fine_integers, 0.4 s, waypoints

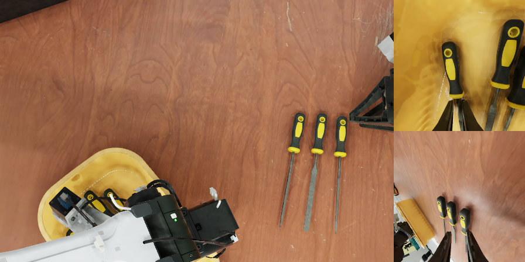R 409 -187 48, -15 63 -76, 3 -77 -64, 20. L 159 122 18, -6 35 -93, 87 -45 -22, 12. Camera 144 0 756, 28 5 -96, 18 -98 0
40912,-18743,4825,-24418,-1066,1687,2009,15880,12204,1803,-24100,-14180,-1828,1164

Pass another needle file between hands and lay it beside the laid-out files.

40136,-18803,6403,-24837,-2247,2286,4252,15666,12389,1026,-23968,-14065,-1755,0
